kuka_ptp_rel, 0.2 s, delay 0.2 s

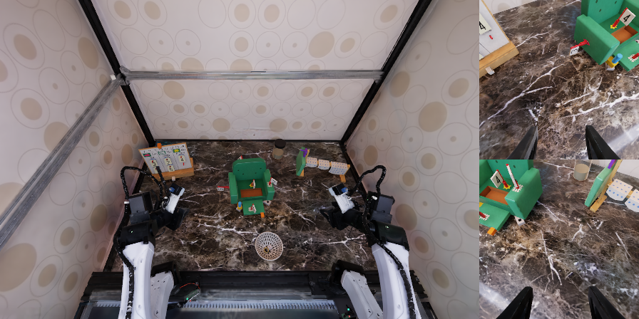R joints -17 42 41 -50 -30 -33, 222 -281 178, 66 34 -67, 47 -88 1, 55. L joints 14 43 40 -49 30 33, 223 277 178, 65 -35 -67, -48 -88 -1, 50. Camera -123 63 884, 64 -1 -77, -1 -100 1

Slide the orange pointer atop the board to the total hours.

END
